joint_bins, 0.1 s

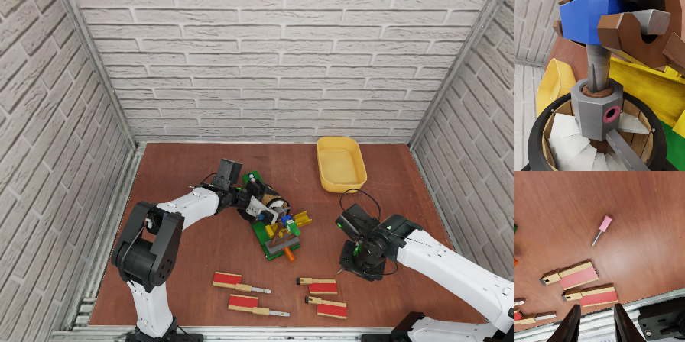R joints 37 69 52 -67 2 61, 169 -187 123, 10 4 -99, -41 -91 -8, 34. L joints -23 105 67 -10 43 100, 369 25 128, 18 -82 -55, -57 37 -74, 71. Camera -131 70 901, 63 0 -77, 0 -100 0

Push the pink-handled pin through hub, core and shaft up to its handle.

116 136 131 130 121 128 87 128 128 128 128 128 128 80
